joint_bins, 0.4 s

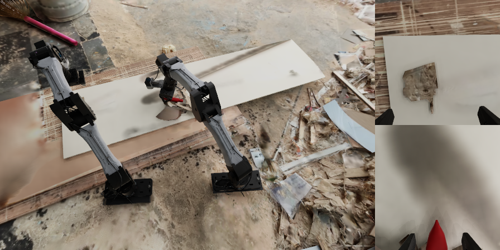R joints 29 151 140 -70 -12 -45, 453 66 25, 3 25 -97, 97 -25 -4, 52. L joints 30 142 151 -83 1 15, 460 489 144, 25 12 -96, 25 -97 -6, 94. Camera -180 -20 891, 47 -2 -88, -6 -100 -1

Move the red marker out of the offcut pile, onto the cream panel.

127 127 127 129 127 128 142 128 128 128 128 128 128 255
